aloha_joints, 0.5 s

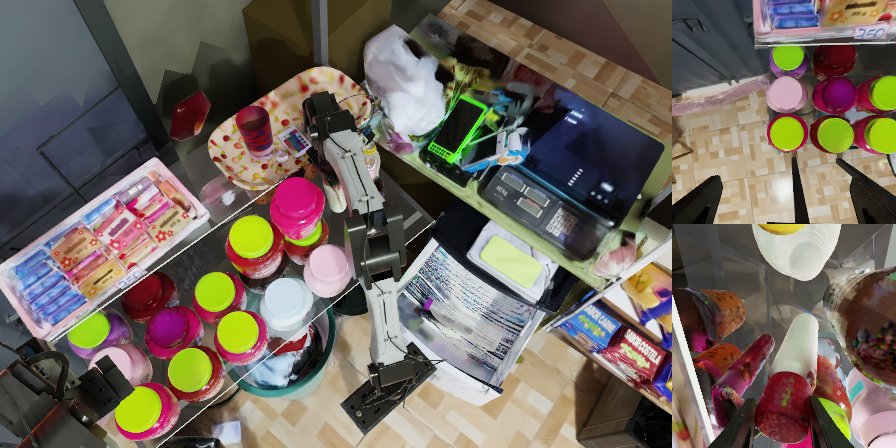R joints -23 125 119 -72 3 66, 430 -384 231, 18 -13 -97, -98 -1 -18, 39. L joints 13 77 99 -84 6 11, 276 236 407, 49 1 -87, 1 -100 -1, 92. Camera -69 16 1231, 35 -29 -89, -64 -77 0
[0.227, 1.340, 1.728, -1.460, 0.104, 0.197, 1.00, -0.404, 2.174, 2.076, -1.255, 0.051, 1.158, 0.42]

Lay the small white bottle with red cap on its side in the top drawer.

[0.227, 1.340, 1.728, -1.460, 0.104, 0.197, 1.00, -0.453, 1.935, 1.962, -1.282, -0.059, 1.295, 0.39]
